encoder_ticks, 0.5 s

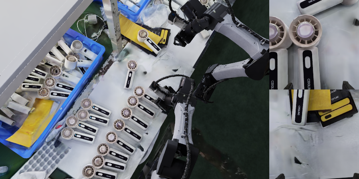R joints -12 68 68 -70 -3 -8, 246 -335 194, 34 -2 -94, -6 -100 0, 79. L joints -75 106 75 -45 -37 -69, 198 -52 91, 63 -2 -77, -2 -100 1, 59. Camera 151 219 1015, 16 -25 -95, -84 -54 0
1908,2826,2826,1251,2014,1955,79,1198,3259,2896,1540,1622,1260,59

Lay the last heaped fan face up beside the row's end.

1817,2848,2834,1261,1965,1833,79,1481,3389,3214,1365,1988,1982,60
